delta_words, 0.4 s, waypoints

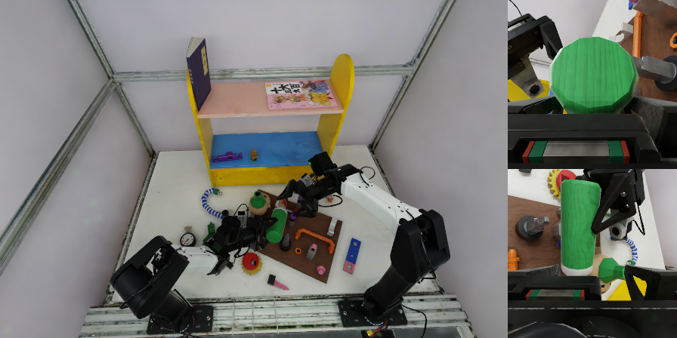R 109 705 428, -70 71 -1, -67 -65 35, 84. L 56 747 369, 87 22 44, -5 93 -37, 55. Camera 877, -1 76 65, 100 2 0

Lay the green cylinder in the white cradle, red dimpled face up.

R left 6 down 10 away 1 tipnear 1 tipleft 1 open 1 L left 1 up 15 away 14 tipaway 3 ccw 4 tipright 4 close 13
